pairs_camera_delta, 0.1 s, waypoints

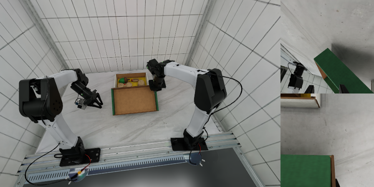R 105 -23 761, -3 44 90, 99 -8 8, 8. L -253 74 687, 58 66 47, -6 -54 84, 29. Camera 675, 0 -66 -75

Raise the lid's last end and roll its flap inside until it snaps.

R: position x=-10 y=-20 z=-23 rotation rx=+26.2 ry=-2.0 rz=+2.1 grip=-8 | L: position x=+12 y=+7 z=+5 rotation rx=-3.7 ry=-0.5 rz=-3.4 grip=+1
